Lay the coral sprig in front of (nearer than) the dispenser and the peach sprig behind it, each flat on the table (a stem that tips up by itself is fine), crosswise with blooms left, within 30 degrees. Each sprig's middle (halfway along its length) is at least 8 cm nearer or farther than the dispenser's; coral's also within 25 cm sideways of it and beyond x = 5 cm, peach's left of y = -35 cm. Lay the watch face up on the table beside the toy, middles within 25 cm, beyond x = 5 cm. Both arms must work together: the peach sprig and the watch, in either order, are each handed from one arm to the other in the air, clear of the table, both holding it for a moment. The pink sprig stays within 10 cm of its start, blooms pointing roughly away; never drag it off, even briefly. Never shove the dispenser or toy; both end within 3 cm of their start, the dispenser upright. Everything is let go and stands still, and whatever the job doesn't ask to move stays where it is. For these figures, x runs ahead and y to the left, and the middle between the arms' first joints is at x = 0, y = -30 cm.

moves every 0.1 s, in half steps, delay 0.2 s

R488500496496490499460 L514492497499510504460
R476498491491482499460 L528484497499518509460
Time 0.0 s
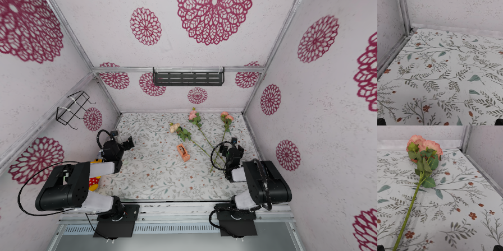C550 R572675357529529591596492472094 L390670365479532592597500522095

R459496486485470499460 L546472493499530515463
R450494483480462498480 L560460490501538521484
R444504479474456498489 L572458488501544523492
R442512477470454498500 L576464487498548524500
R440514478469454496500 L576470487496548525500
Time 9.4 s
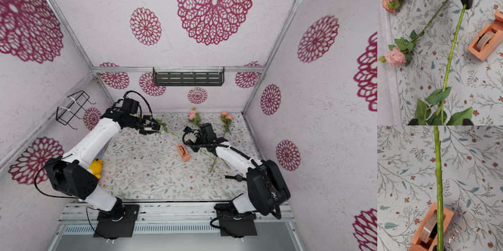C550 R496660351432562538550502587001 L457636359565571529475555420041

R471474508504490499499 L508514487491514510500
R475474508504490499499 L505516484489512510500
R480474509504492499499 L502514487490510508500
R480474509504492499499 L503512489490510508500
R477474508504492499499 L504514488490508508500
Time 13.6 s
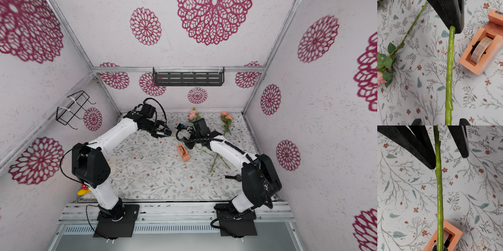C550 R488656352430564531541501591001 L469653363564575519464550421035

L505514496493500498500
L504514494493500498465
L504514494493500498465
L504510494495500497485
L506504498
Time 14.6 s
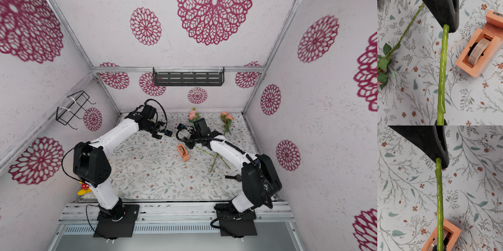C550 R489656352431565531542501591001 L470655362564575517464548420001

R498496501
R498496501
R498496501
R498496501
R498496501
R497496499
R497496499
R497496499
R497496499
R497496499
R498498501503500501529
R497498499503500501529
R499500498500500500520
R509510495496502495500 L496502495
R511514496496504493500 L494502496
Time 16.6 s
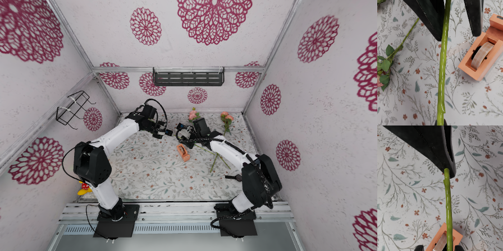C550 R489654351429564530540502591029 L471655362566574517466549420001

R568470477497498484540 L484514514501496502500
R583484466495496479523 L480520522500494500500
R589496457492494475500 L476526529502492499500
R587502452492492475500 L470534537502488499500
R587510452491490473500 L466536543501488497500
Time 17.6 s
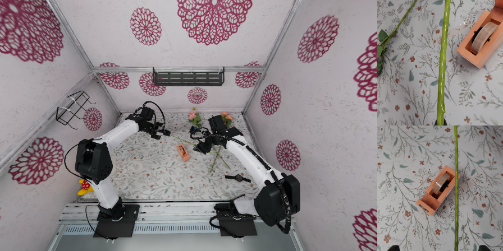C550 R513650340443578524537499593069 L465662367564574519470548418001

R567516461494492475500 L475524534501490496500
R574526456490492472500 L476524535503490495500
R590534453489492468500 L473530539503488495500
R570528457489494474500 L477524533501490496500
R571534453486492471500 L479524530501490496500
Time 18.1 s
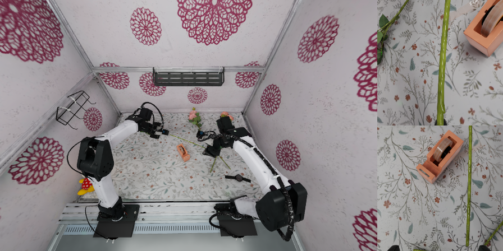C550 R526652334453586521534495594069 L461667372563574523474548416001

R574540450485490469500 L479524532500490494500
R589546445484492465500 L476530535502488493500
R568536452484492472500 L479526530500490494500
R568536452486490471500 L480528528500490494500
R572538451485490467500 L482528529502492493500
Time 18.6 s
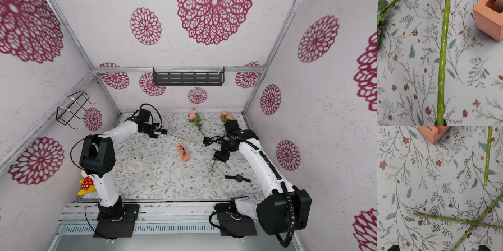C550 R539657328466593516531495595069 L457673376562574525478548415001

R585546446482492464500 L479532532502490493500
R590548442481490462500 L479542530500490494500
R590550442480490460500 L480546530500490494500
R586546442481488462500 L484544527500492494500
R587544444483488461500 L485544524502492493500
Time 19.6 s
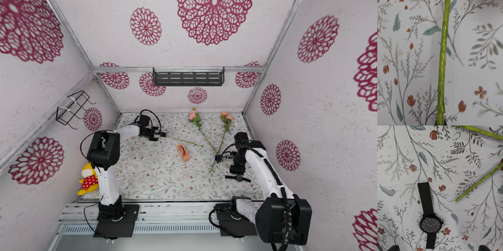C550 R565672314503600503521497598069 L452690382561574528483547414001

R549520469487494479500 L492518515502496493500
R542520469487494481500 L491520511500496494500
R537516471488494483500 L493518511500496494500
R531514473489496485500 L493514511501496496500
R528512476489496487500 L495512510502496493500
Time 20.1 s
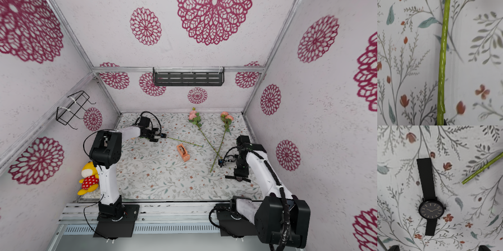C550 R571675312512599502518496598069 L452693383562573529484548414001

R527512474488498489500 L492512509500496494500
R527512472488498489500 L492514509500496494500
R525510473488498489500 L492514509500496494500
R519508475489498491500 L492510507501496496500
R514506478489498493500 L492508507
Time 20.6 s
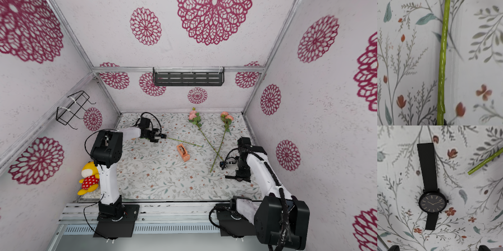C550 R574677311517598501516496599069 L452695384562573530484549414001

R512504479490498495500 L491508505
R509504478490498495500 L491508505
R509504478490500495500 L491508505
R509506478491500497500 L493506504
R508504480491500497500 L495504504
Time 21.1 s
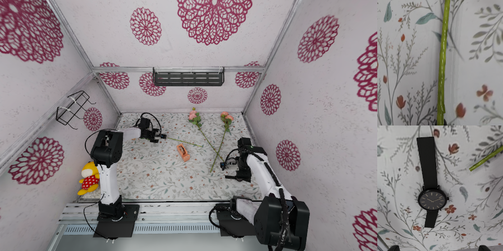C550 R575677311519598501516496599069 L451695384563572530485549414001

R505502484491500499500
R501500489494498500500
R499502492
R499502496
hold
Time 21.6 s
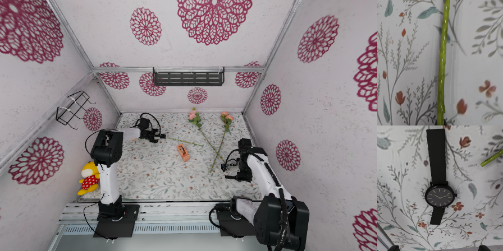C550 R576677308520598497515500599069 L451696384563572531486549414001

hold
hold
R502516499 L500500500500500500540
R504530501500502500500 L500500500498500501540
R508546504 L497470497498500501530
R510554511504504499500 L489454480491500503506
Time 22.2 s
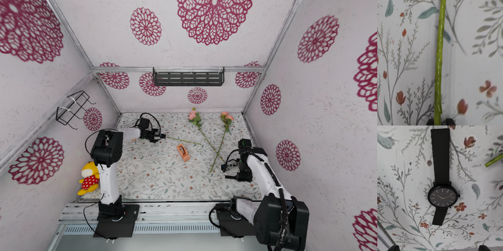C550 R576679307520598495515502599069 L451694387564569534487553416038

R510540518506504498500 L489450479491500503500
R510534522508502499500 L492424475
R510532524510502499500 L497396480
R508536518508502499500 L500374481509500501500
R506530517506500498500 L503386489513500500500
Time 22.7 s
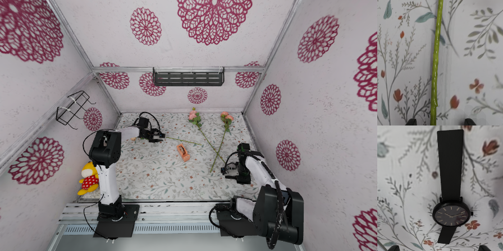C550 R578688306519598493518503598069 L450691381563573527487544411044

R504524520508500497500 L506404485511500501500
R504522520508500497500 L509424482506500500500
R503522516508500497500 L509432478
R503518514506500498500 L508434480506500500500
R503514514506500498500 L509438482507500502500
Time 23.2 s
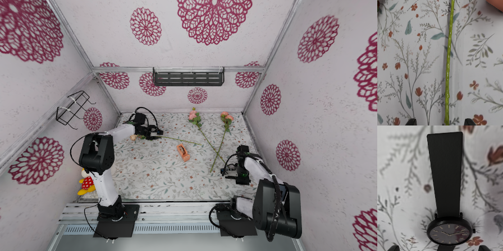C550 R578693306520598493518503598069 L449678378563572529487546412044

R503512514 L511446482507500502500
R502512512 L509454482
R501510510 L508456485
R501510510 L508454487507500502500
R503510509 L508454487507500502500
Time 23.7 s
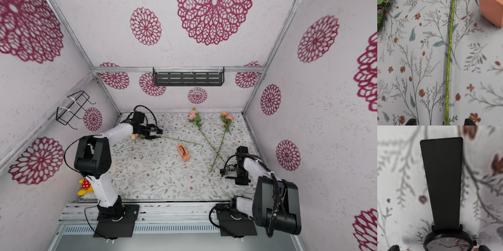C550 R578696307520598494518502598069 L450673375563572529488546412044

R503508509 L507456489507502502500
R501504510 L506462492507502502500
R501502510 L504466494507500502500
R503502508 L506464498509500501500
R503502508 L506464500509500501500
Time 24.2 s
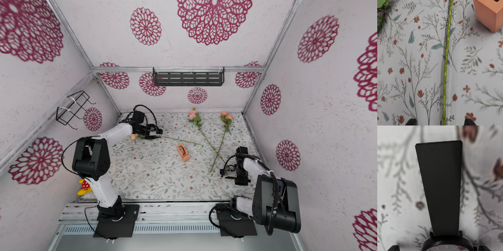C550 R578697307520598495518502598069 L451671374563573528487545412044

R502502506 L506464500509502501500
L504468501508502499500
L503476501506500500500
L501488504
L501494504
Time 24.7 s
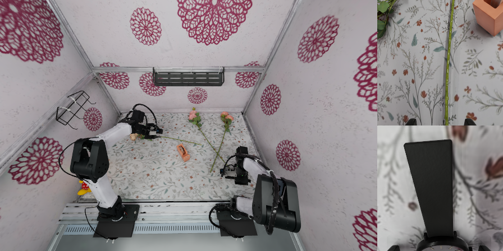C550 R579697308520598496518500598069 L451668373563572530487548413044

L501498504
L499498504
L499498504
L499498504
L501498504
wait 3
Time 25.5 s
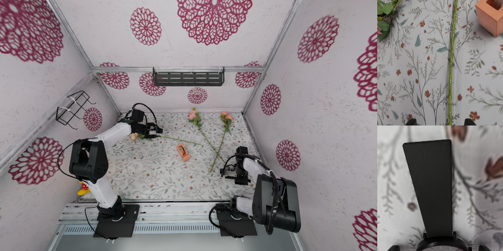C550 R579697308520598496518500598069 L451667374563572531487549414044

hold
R500500500500500500460
R500500500500500500460
R500500500500500500460
R500500500501500502460
R500500500501500502460
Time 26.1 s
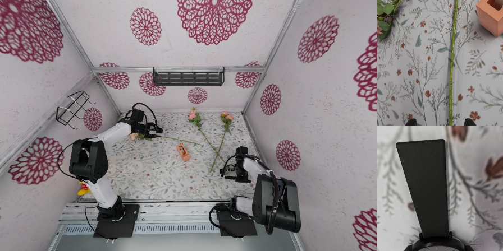C550 R579697308520598496518500598044 L451667374563572531487549414044

R500500500500500500460
R485472505501510502490 L501500491499496498500
R472446510501518504490 L502498482499492496500
R472442511501520504490 L502498480499492496500
R465428520506530504490 L502494470498490494500
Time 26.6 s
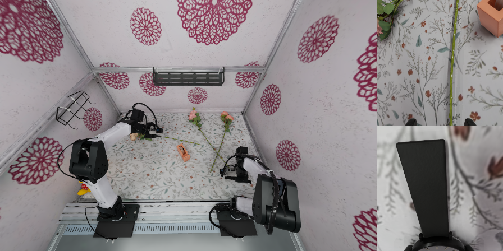C550 R578696307520598493520502598044 L451667374563571532489548413044

R454426515503538508490 L504488467499488492500
R449430513501538508490 L502490468499486492500
R441438513501546510490 L505486465499484490500
R434450510499554511490 L504486463499480490500
R425462510497560511490 L504488456498478488500
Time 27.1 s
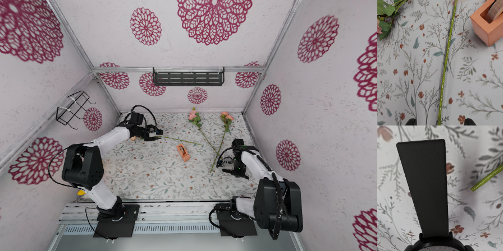C550 R571683313518598494536499593044 L452665368563569535497547412044

R423468515497564511490 L504486456498478488500
R422472518500568513490 L505484458497476486500
R420472520500568513490 L506486460497476486500
R419470523502568512490 L508488460497474486500
R419470523502568512490 L508490460497474486500
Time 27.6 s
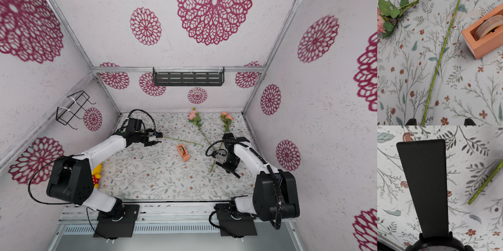C550 R558679316510599488563502577044 L454662358563566541511545411044

R419472523503568514490 L509490459497474486500
R419472523501568515490 L509490459498474488500
R418472525501566515490 L512492460498474488500
R417470528500566513490 L512494460498472488500
R417470528500566513490 L512496460497472486500
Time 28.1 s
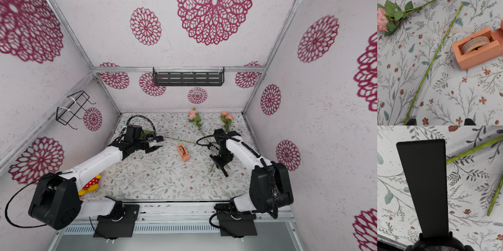C550 R545675321501599487586506550044 L458659348562562548525542413044

R417470528500566513490 L514496461497470486500
R417472528503566514490 L517496463497470486500
R417472528503566514490 L519498462497470486500
R415470531503566514490 L521500463497468486500
R413470538503566514490 L521502463498468488500
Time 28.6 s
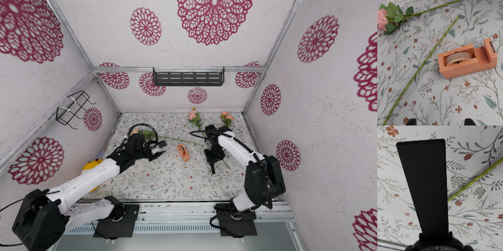C550 R531672324492599489598510517044 L464658337561559553538537415044

R412470540505566515490 L522500465498466488500
R412470540505566515490 L521500468498466488500
R414468539505564515490 L520502470499464485500
R412468540505564515490 L518502471500464487500
R417470541505562515490 L514502474500466487500
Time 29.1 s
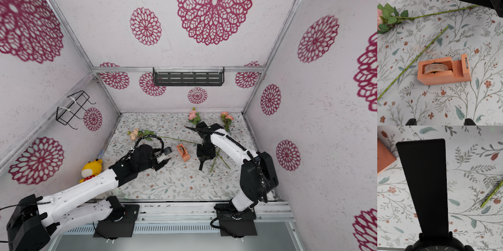C550 R518669329485599493597513482044 L473657326558557558550532419044

R424472536505556515490 L511500482500468487500
R435474532504548513490 L505500490501470489500
R450476527506534511490 L498502501502474493500
R456476525506528511490 L497502503503478495500
R458478525506524511490 L499504503503480495500
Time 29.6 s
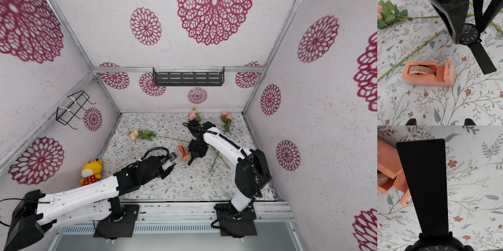C550 R508667332481598498587517454044 L478657318554555564561527425044

R460478524508522510490 L502502499503484495500
R460480524508520510490 L504502499503486497500
R461478523508520510490 L503500501503486497500
R460478524508518510490 L504498501503486497500
R460478524508518510490 L504496501505486496500
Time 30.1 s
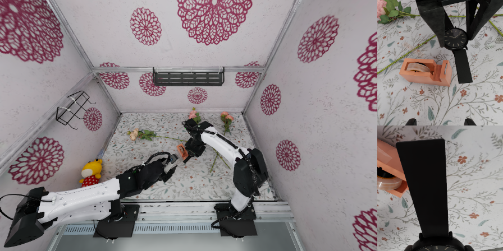C550 R504666334479598500581518444044 L480658316551554566565525429044

R465480522507512508490 L502494506505488496500
R471482520507510508490 L499494509506490498500
R477482518508506506490 L496494514504492499500
R480482515508504506490 L497494511504492499500
R480482515508502506490 L497494511504494499500
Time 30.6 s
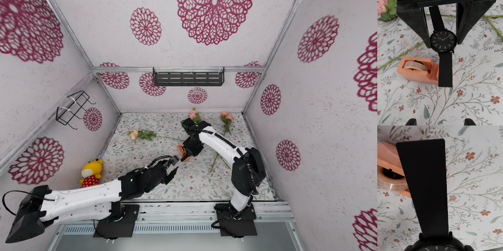C550 R501665335478597502577519439044 L480658315550554568568524431044

R480482517508502506490 L497494511504494499500
R482486516508502506490 L499496509504496499500
R489492510505500503490 L500496506
R496498506 L501496504
L501496502
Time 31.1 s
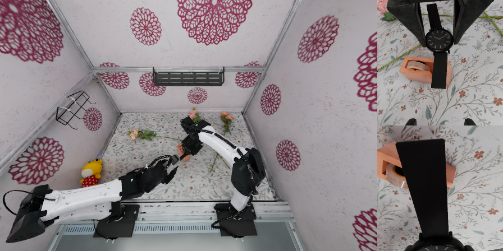C550 R499663336475597505576523439044 L480658316549553569569525432044

hold
hold
hold
hold
hold
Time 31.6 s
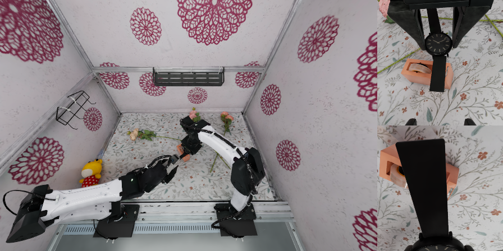C550 R499663337475597505576523439044 L480657316549552570570525433044

L511514520499504503500
L523524537499508503500
L525524536499508503500
L530516532501512502500
L534502525501514497500
L534500526501514497500
L529502524501514497500
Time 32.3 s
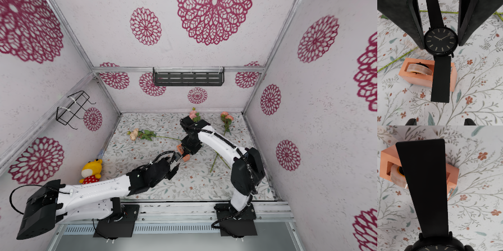C550 R499663337475597506576523439044 L483663322548555569568526432044

L527502518501512497500
L521498512501510497500
L520498510501510497500
L518498511499510498500
L517500513499508498500
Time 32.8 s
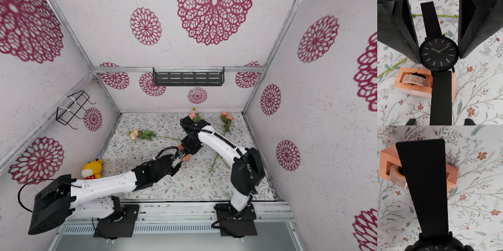C550 R499663337476597505576522439044 L486665326550554567566526430044

L516502511500508500500
L516500509500508500500
L513498506500508500500
L510496505499506498500
L509496503
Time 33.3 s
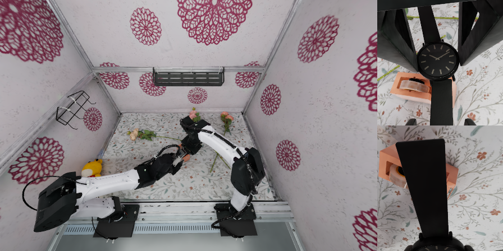C550 R499663337476597505576522439044 L488666328551555566565526428044

L507498502
L507498502500504500460
L507498502500504500460
L504498501500504500477
L504498501500504500483
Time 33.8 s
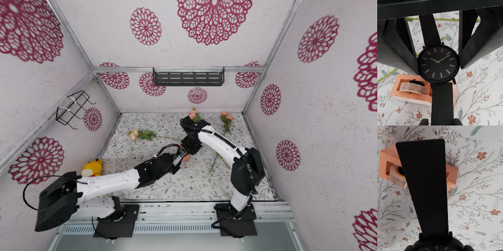C550 R499663337476597505576523439044 L488665328552554566564525428018

L503498501500502500483
L503498501500502500483
hold
hold
R499502496
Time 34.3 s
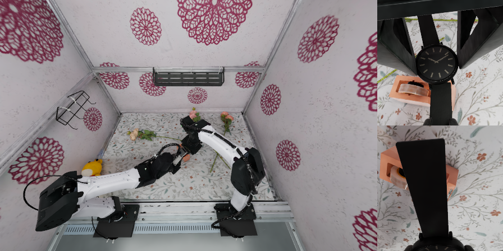C550 R499663337476597506575523438044 L488665328553555565564525427018

hold
hold
R499502496
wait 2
R499502498500500500523
R499502498500500500523
R499502498500500500521
hold
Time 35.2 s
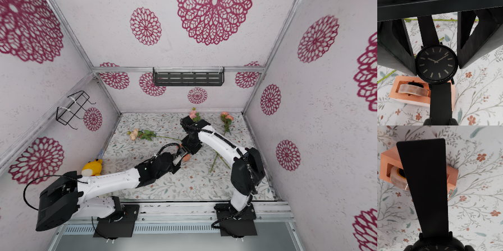C550 R499663337476597506576523439065 L489665328554554565563525426018

L496504499
L496506499
R510490505 L473510482
R518478509 L448516465
R517476507 L446514463
R527468516502500499500 L434510472501484496490
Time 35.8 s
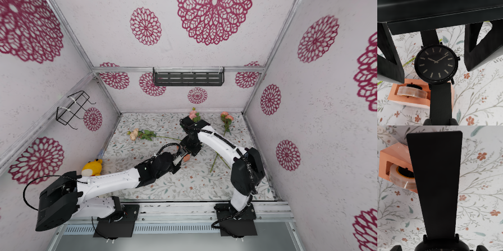C550 R499663336476597505576522439065 L487666327554555564562526426018

R535462524506500498500 L424512481498472494490
R535462522506498498500 L423520486497468497490
R544472525508496493500 L420518493496460495490
R553478526511494490500 L418520500494452496490
R565484535516494484500 L404528503492446494490
